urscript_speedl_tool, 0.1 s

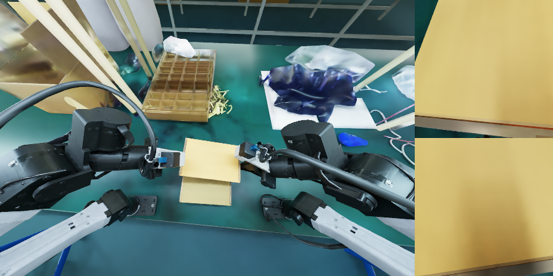R 107 381 63, -67 73 12, 27 9 96, 0. L -92 350 89, 71 69 17, -3 27 -96, 0. Camera 554, -1 92 40, 100 1 0

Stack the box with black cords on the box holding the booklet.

speedl(in_tool([-0.023, -0.079, 0.011, -0.03, -0.03, 0.01]), a=5) # right
rq_move(254) # right
speedl(in_tool([0.001, 0.081, -0.017, 0.00, 0.00, 0.00]), a=5) # left
rq_move(255) # left
